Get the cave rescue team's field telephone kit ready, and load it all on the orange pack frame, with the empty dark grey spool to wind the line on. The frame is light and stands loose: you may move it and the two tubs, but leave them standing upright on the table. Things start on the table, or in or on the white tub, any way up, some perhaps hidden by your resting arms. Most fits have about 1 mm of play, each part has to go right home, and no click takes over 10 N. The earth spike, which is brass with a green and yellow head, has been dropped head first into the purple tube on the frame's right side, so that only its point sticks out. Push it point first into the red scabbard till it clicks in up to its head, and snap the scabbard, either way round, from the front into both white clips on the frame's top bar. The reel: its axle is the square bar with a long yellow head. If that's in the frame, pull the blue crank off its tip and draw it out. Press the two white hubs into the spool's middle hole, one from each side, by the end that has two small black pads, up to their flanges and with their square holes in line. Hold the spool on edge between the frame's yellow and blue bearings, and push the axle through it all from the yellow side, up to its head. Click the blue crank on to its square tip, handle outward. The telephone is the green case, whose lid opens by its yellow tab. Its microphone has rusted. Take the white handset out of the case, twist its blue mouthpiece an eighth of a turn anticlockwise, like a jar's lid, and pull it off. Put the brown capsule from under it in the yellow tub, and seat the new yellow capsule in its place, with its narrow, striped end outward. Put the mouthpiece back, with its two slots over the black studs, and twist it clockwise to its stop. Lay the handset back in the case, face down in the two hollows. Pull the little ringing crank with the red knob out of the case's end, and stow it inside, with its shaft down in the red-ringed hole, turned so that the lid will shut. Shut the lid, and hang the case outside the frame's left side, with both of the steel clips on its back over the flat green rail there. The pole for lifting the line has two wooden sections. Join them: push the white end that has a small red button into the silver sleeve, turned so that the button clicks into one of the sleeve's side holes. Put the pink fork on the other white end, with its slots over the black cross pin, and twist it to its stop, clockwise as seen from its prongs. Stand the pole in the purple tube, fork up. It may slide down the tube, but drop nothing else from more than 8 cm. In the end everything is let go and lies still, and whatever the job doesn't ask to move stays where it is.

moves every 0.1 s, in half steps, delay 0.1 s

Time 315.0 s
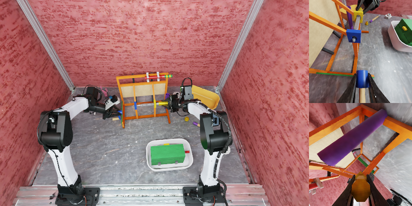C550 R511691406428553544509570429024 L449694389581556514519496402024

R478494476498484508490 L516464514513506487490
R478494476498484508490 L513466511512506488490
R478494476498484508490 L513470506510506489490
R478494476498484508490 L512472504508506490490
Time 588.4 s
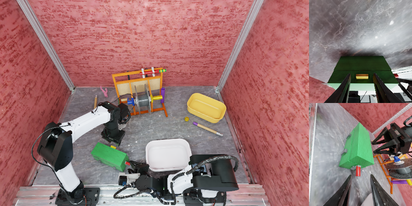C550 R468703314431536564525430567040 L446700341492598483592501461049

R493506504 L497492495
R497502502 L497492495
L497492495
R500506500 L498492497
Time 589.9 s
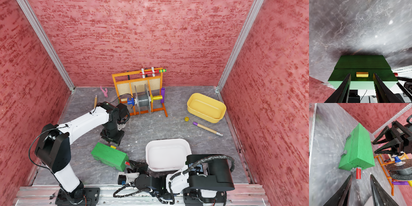C550 R466703315431535563526430567040 L445699341493598484593501462049

R490520511 L494514487
R493514507 L499508494
R491508505 L501508497
R491508505 L502508496
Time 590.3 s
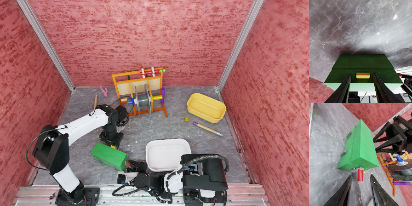C550 R466706316432536564525430567040 L444701339492598484593501462049

R491512508 L499512491
R493514507 L499512491
R495508503 L500506496
R497504502 L500504496
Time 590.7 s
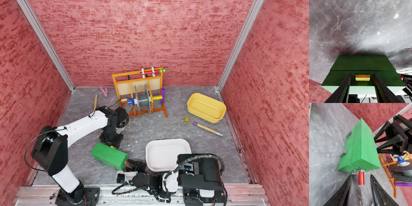C550 R464707317431536563525430567040 L444702338493599485593501462049

L500502496
L500502496
R500504500 L499502494
R500506500 L499502494
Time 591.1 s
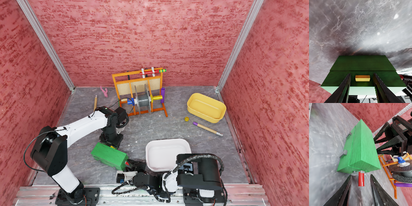C550 R464707318431535563526430567040 L444702338493599486593501462049

R501504502 L500502496
L500502496
L499502494
L499502494
L499502494
L499502494
L499502494
L498502492496500500500
L496502490494500501500
L496502490494500501500
L496502490494500501500
L498502492
L500502496496500500500
L498502497
L498502497
L498502497
L498502497
L498502497
L498500497
L498502497
L498502497
L498502497
L498500497
L498500497
L498500497
L498500497
R502502499502500499460 L498500497
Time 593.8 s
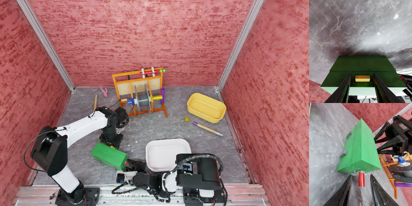C550 R464707318431535563525430567040 L444703338493599486593501462049

R502502499502500499460 L498500497
R502502499500500500483 L498500497
R502502499499500498489
R502502499499500498490
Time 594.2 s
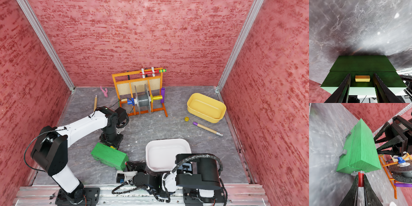C550 R464707318431535563526430566011 L444703338493599485593501462049

R502502499499500498490
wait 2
R503508498500500496490
R505514497499500494490
R508518498499500491490
R510524496498500489490
R513528494499500487490
R513528494499500487490
R514528496499500487490
R512528497499500487490
R512528497499500487490
R513528494499500487490
R513528494499500487490
R514528496499500487490
R512528497499500487490
R512528497499500487490
R511528495499500487490
R513528494499498487490
R514528496499500487490
R513528494499500487490
R513528494499500487490 L500500500500500500495
R514528496499500487490 L500502500500500500495
R512528497499500487490 L498500501501500502495
R512528497499500487490 L497500502502500503495
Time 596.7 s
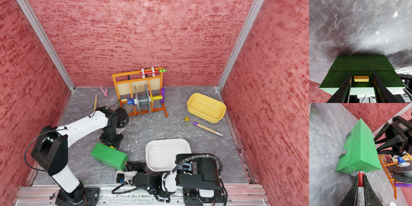C550 R464707318431535563526430566011 L445703337494598484593500462044

R511528495499500487490 L497502502502500503495
R513528494499500487490 L495502503502500503495
R513528494499500487490 L493500504504500502495
R512528497499500487490 L493500504505500504495
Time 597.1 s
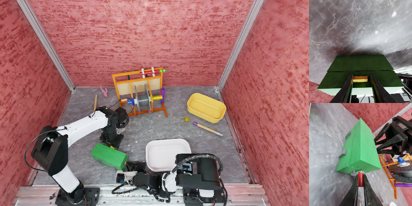C550 R464707318431535563526430566011 L445703337495598483593499462038

R512528497499500487490 L493502504505500504495
R514528496499500487490 L493502504504500502495
R514528496499500487490 L496502505504500502495
R514528496499500487490 L496502505504500502495
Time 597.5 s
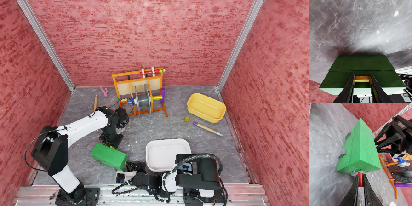C550 R464707318431535563526430566011 L444703337493598483593500462031

R514528496499500487490 L498502504503500501495
R514528496499500487490 L498502504503500501495
R512528497499500487490 L498502504503500501495
R513528499499500487490 L499502503503500501509
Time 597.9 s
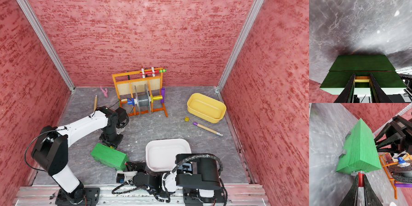C550 R464707318431535563526430567011 L444703337493598483593500462030

R513526499499500487490
R513526499499500487490
R512526497499500487490 L498502504
R513526499499500487490 L497490499509500499500
R513526499499500487490 L495480496516500495500
R513526499499500487490 L492464486525500492500
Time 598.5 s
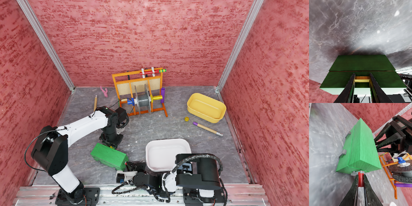C550 R464707318431535563526430567011 L444703337493598484593500462030

R512526497499500487490 L487450480533500489500
R512526497499500487490 L483444468538500489500
R513526499499500487490 L483448464539498488500
R513526499499500487490 L480458460539498488500
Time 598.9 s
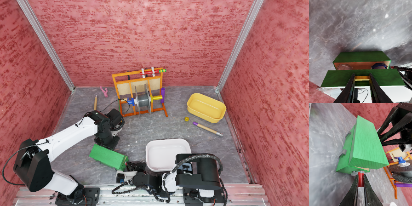C550 R464707318431535563526430567011 L443695333500600499592500461030

R513526499499500487490 L478464457538496486500
R513526499499500487490 L477474455538496486500
R513526499499500487490 L478482453538496486500
R513526499499500487490 L486492473530496491500
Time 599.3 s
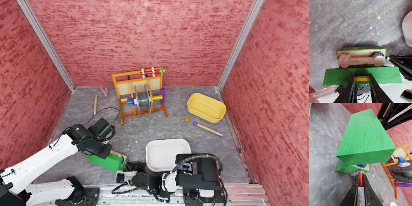C550 R464707318431535563526430567011 L439689324508598518592500461030

R513526499499500487490 L490498480527496490500
R513526499499500487490 L493498488529494489500
R513524499500500488490 L494498490531492490500
R513524499500500488490 L495500496525494492500
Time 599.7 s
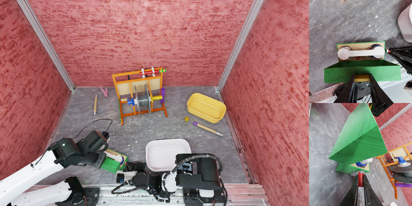C550 R464708318431535563526430567011 L436689317512595529591501459030

R513524499500500488490 L497498499521492492500
R513524499500500488490 L500496507523492491500
R513524499500500488490 L499498506523492491500
R513524499500500488490 L499498506522492489500
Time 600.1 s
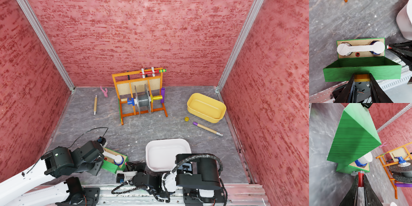C550 R464708318431535563526430567011 L435690313514593535591501459030

R514524501500500488490 L500496507522492489500
R514524501500500488490 L499496506522492489500
R512522500500500488490 L500496507520492490500
R512522500500500488490 L502494511515492491500
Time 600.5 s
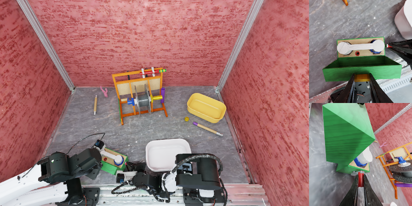C550 R464708318431535563526430567011 L434690311517590540591502459030

R512522500500500488490 L501492513512492493500
R512522500500500488490 L502490515512492493500
R512522497500500488490 L502490515512492493500
R512522497500500488490 L503490517512492493500
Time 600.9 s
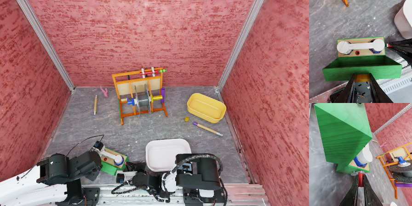C550 R464708318431535563526430567011 L434691310517589541591502459030

R512522500500500488490 L503490517512492493500
R513522502500500488490 L503490517512492493500
R513522502500500488490 L504490518512492493500
R512522500500500488490 L504490518512492493500
R512522497500498488490 L504490518512492493500
R512522497500498488490 L504490518512494493500
R512522500500500488490 L504490518512492493500
R511522498500500488490 L506490517512494493500
R512522497500498488490 L502494508505496497520
R512522500500500488490 L498500501500500500520
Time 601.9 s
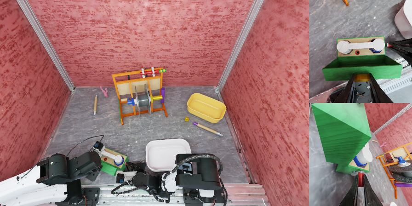C550 R464708318431535563526430567011 L433691310516590541591502459034

R512522500500500488490 L505498504501500497512
R512522497500498488490 L520492509505500490500
R511522498498498489490 L524476513508498486500
R512522500498498489490 L524462513509496485500
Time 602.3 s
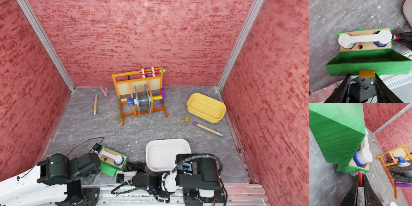C550 R464708318431535563526430567011 L430693308511592537590506458050

R512522497500498488490 L523444511511496484500
R512522497500498488490 L523430511513496483500
R512522497500498488490 L523422511515494482500
R512522497500498488490 L522422512514492484500
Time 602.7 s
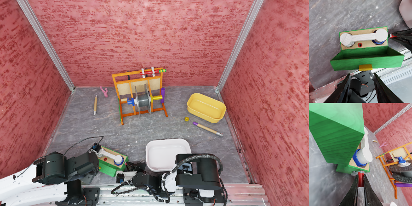C550 R464708318431535563526430567011 L429688306511593535589506456050

R512522497500498488490 L521440515514490484500
R512522497498498489490 L520460521514490484500
R512522497498498489490 L519476523516490483500
R512522497501498490490 L525476525515492482500
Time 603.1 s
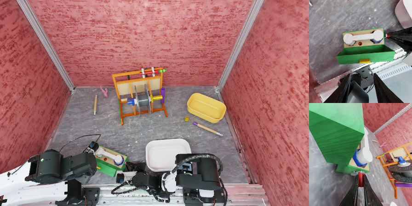C550 R464708318431535563526430567011 L429682304510593534589507456050

R512522497500498488490 L528476527516492481500
R512522497498498489490 L530476526515492479500
R512522497498498489490 L532476525515494479500
R512522497500498488490 L533476527515494479500
R512522497500498488490 L532476525515494479500
R512522497498498489490 L533474527517494478500
R512522497500498488490 L532474525517494478500
R512522497500498488490 L532476525515494479500
R512522497498498489490 L533476527515492479500
R512522497498498489490 L500500500500500500500
R512522497499498491490
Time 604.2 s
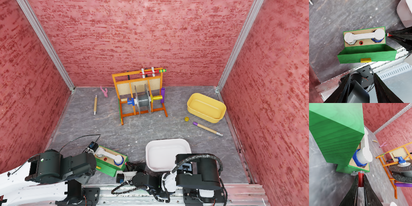C550 R464708318431535563526430567011 L428682304508594534589508456050

R512522497500498488490 L504498502
R512522497500498488490 L518494510505498490500
R512522497500498488490 L527492514508498486500
R512522497499498491490 L530492514509498485500
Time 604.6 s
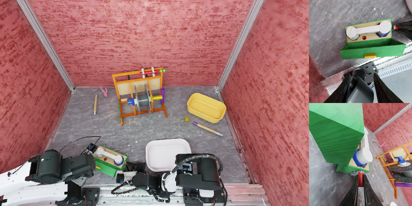C550 R464708318431535563526430567011 L424683302503595531589512455050

R512522497499498491490 L531492516508498483500
R512522497500498488490 L531492516508496483500
R512522497500498488490 L560474536521492466500
R512522497500498488490 L588454556532488450500
R512522497499498491490 L595442566540484443500
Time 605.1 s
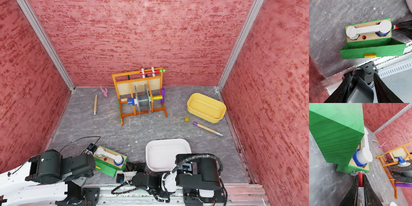C550 R464708318431535563526430567011 L425683303504595531589511455050

R512522497500498488490 L589430572545482440500
R512522497500498488490 L570436560537484449500
R512522497500498488490 L557444547530486458500
R512522497498498489490 L539466525517494473500
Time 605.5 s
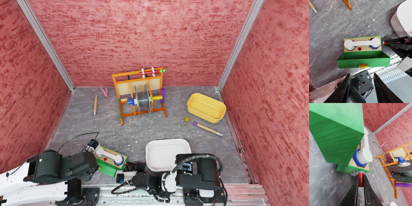C550 R464708318431535563526430567011 L432680307515590541591503459050

R511522498499498491490 L525484510505498485500
R512522497499498491490 L525484510505500485500
R512522497500498488490 L528484511507498484500
R512522497500498488490 L532480513508498483500
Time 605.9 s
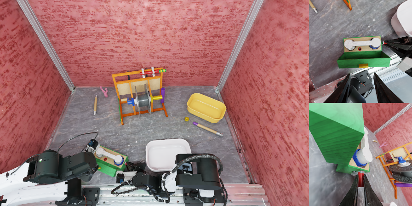C550 R464708318431535563526430567011 L431680307514590540591504459050

R512522497498498489490 L534480517509498480500
R512522497499498491490 L534478517509496480500
R512522497499498491490 L535478519511496479500
R512522497498498489490 L535478519511498479500
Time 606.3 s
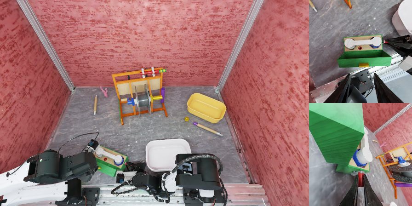C550 R464708318431535563526430567011 L431680307513591540591505459050

R512522497500498488490 L535478519511496479500
R512522497500498488490 L535478519511496479500
R512522497499498491490 L537478517511498479500
R512522497499498491490 L535478519511496479500
R512522497498498489490 L535476519511496479500
R512522497500498488490 L535478519511496479500
R512522497501498490490 L500500500500500500500
R511522498499498491490
R511522498499498491490 L506498501
R512522497500498488490 L520492509505500490500
R512522497500498488490 L527490514508498486500
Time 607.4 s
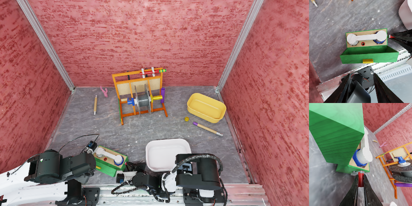C550 R464708318431535563526430567011 L427682305507593536590509458050

R512522497498498489490 L530490514508498483500
R512522497499498491490 L531488516508498483500
R512522497498498489490 L533488515508498483500
R511522498499498491490 L542482526503476477500
R512522497499498491490 L552474536499452472500
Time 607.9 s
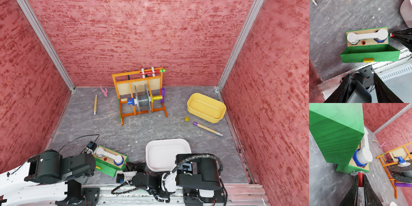C550 R464708318431535564526430567011 L426682305506593535590510458050

R512522497499498491490 L567462560493418462500
R512522497500498488490 L582454576492394453500
R512522497500498488490 L583460597491378447500
R512522497498498489490 L579468606493372446500
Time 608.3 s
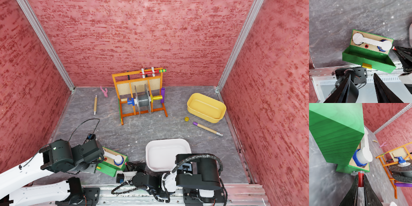C550 R464708318431535564526430567011 L430679310497596527600505496050

R511522498499498491490 L564486608492370449500
R511522498499498491490 L552496609493370450500
R512522497498498489490 L539512594490376457484
R512522497500498488490 L529518578490386461484
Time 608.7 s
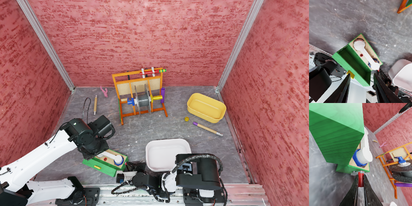C550 R464708318431535564526430567011 L435681323494599511581498559047

R511522498499498491490 L526522554491406470491
R511522498499498491490 L524522539494424475500
R512522497498498489490 L524510532502450480500
R512522497500498488490 L522502531509468485500
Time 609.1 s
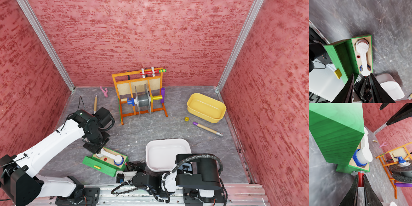C550 R464708318431535564526430567011 L435685327500600497547503588035

R512522497499498491490 L519500531513482487500
R511522498499498491490 L517498532514488489500
R511522498499498491490 L515498533515490491500
R512522497500498488490 L513500532515492493500
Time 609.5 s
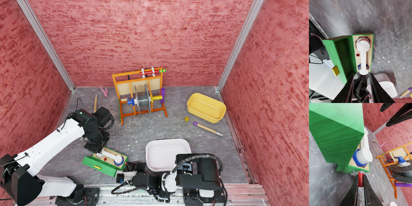C550 R464708318431535564526430567011 L436686327503600495540503592035

R512522497500498488490 L513500532515492493500
R511522498499498491490 L513500532515492493500
R512522497499498491490 L513500532515492493500
R511522498499498491490 L513500532515494493500
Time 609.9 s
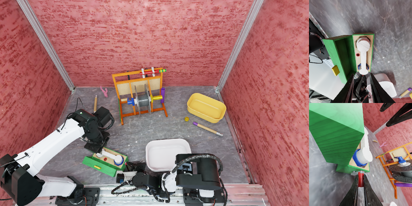C550 R464708318431535564526430567011 L436686327503600495539503592035

R512522497500498488490 L513498532515494493500
R512522497500498488490 L513498532515494493500
R511522498499498491490 L513498532515494493500
R511522498499498491490 L504504530514494496500
R511520498499498491490 L490514522511494503500
R512522497500498488490 L483518515507496507500
R512522497500498488490 L486514516507498507500
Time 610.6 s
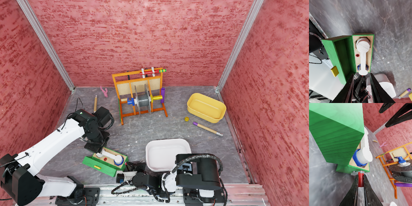C550 R464708318431535564526430567011 L436687327502600495538504592035

R511522498499498491490 L491506520510498505500
R511520498499498491490 L494504520511498503500
R511522498499498491490 L495502519511498503500
R512522497498498489490 L496502521511498503500
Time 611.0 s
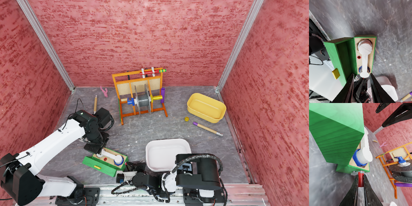C550 R464708318431535564526430567011 L434688327500600494538505592035

R512522497499498491490 L496502521510498501500
R511522498499498491490 L498502520510498501500
R511522498499498491490 L498502520510498501500
R512522497500498488490 L498502520510498501500
R512522497500498488490 L498502520510498501500
R512522497499498491490 L498502520510498501500
R511522498499498491490 L498502520510498501500
R511522498499498491490 L498502520510498501500
R512522497500498488490 L500502519510498501500
R512522497500498488490 L499502514509498499500
R511520498499498491490 L501500509507500500500
R511522498499498491490 L501500506
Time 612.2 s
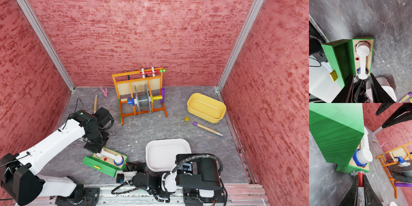C550 R464708318431535564526430567011 L434688328500600497537503593035

R511522498499498491490 L501498506
R511522498499498491490 L503498505
R512522497498498489490 L502498503
R512522497500498488490 L502498503
R511522498499498491490 L502498503
R511520498499498491490 L502498503
R511522498499498491490 L502498503
R512522497498498489490 L502498503
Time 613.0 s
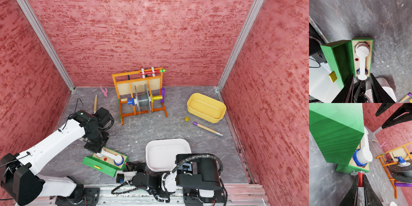C550 R464708318431535564526430567011 L434688329499600498537503593035

R512522497499498491490 L503498501
R511522498499498491490 L503496501
R511520498499498491490
R512522497498498489490
